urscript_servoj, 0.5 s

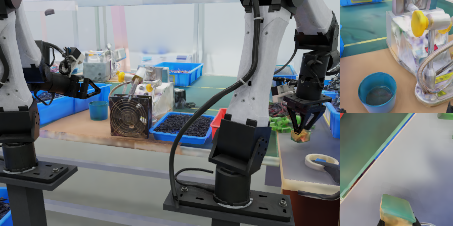R joints -28 104 72 -55 -4 -69, 306 -378 54, 11 4 -99, 66 -75 4, 22. L joints 24 78 21 31 42 17, 347 263 114, 89 -33 -32, -34 -94 1, 92. Camera -499 -256 313, 92 26 -28, 27 -96 0
servoj([-0.4944, 1.8102, 1.2627, -0.9543, -0.0776, -1.2043]) # right
rq_move(195) # right
servoj([0.4233, 1.3587, 0.3677, 0.5415, 0.7348, 0.2989]) # left
rq_move(1) # left

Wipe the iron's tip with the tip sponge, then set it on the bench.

servoj([-0.4980, 1.8616, 1.2401, -0.9163, -0.1162, -1.1893]) # right
rq_move(255) # right
